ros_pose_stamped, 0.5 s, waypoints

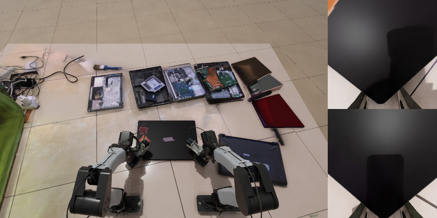R 219 -164 14, 18 19 -97, 71 -71 -1, 42. L 215 175 14, 17 -20 -97, -72 -69 1, 42. Camera -99 30 948, 57 -1 -82, -1 -100 0
right_pose: {position: {x: 0.2192, y: -0.1639, z: 0.0142}, orientation: {x: -0.916, y: -0.378, z: -0.121, w: 0.054}}
right_gripper: {position: 0.0417}
left_pose: {position: {x: 0.2153, y: 0.1748, z: 0.0144}, orientation: {x: 0.912, y: -0.389, z: 0.117, w: 0.058}}
left_gripper: {position: 0.0420}

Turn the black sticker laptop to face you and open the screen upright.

right_pose: {position: {x: 0.2267, y: -0.1353, z: 0.0284}, orientation: {x: -0.901, y: -0.393, z: -0.152, w: 0.108}}
right_gripper: {position: 0.0425}
left_pose: {position: {x: 0.2250, y: 0.1489, z: 0.0275}, orientation: {x: 0.899, y: -0.396, z: 0.150, w: 0.107}}
left_gripper: {position: 0.0424}
